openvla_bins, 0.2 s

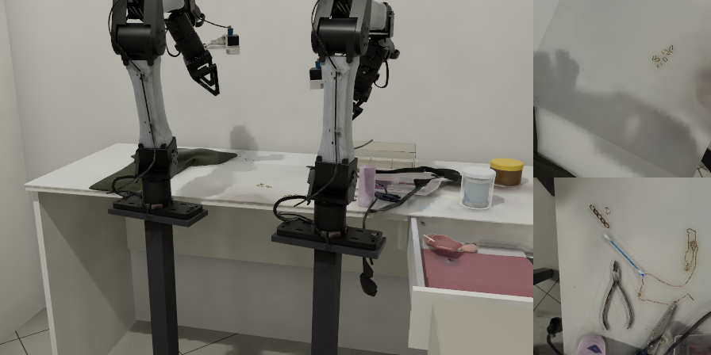R 179 -137 1292, -34 82 45, 26 -38 89, 94. L -137 -234 1387, 43 78 45, 20 40 -89, 94. Camera 429, 0 -96 -28

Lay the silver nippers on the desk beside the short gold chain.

done
